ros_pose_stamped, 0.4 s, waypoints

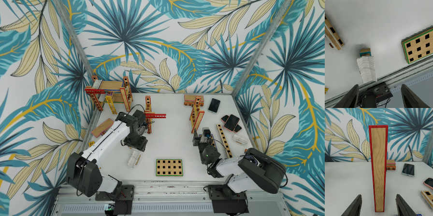R 303 -178 156, 100 0 -2, 0 -100 0, 53. L 197 184 152, -9 -11 -99, -41 -90 14, 64. Camera -114 65 896, 62 -2 -78, -1 -100 2
right_pose: {position: {x: 0.3033, y: -0.1783, z: 0.1562}, orientation: {x: 0.716, y: 0.001, z: 0.699, w: 0.000}}
right_gripper: {position: 0.0526}
left_pose: {position: {x: 0.1970, y: 0.1837, z: 0.1516}, orientation: {x: 0.975, y: -0.211, z: -0.033, w: 0.065}}
left_gripper: {position: 0.0641}

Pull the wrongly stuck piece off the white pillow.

right_pose: {position: {x: 0.3033, y: -0.1773, z: 0.1579}, orientation: {x: 0.713, y: -0.004, z: 0.701, w: -0.002}}
right_gripper: {position: 0.0529}
left_pose: {position: {x: 0.1937, y: 0.2091, z: 0.1325}, orientation: {x: 0.980, y: -0.167, z: -0.106, w: -0.012}}
left_gripper: {position: 0.0649}
